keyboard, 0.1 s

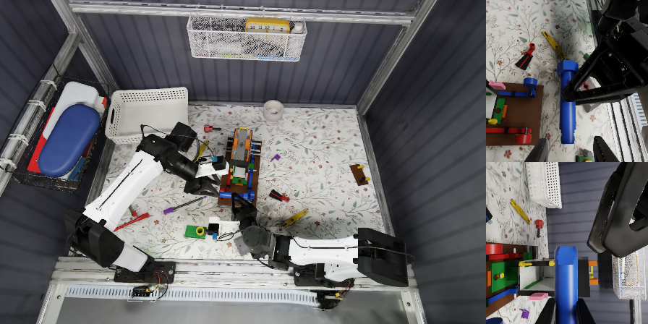R -13 780 300, -41 13 90, 6 -98 17, 18. L -69 743 319, 71 67 -21, -11 -19 -98, 39. Camera 981, 1 88 48, 100 -2 0

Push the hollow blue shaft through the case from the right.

R> x18 L> d5 f6 s1 q1 x1
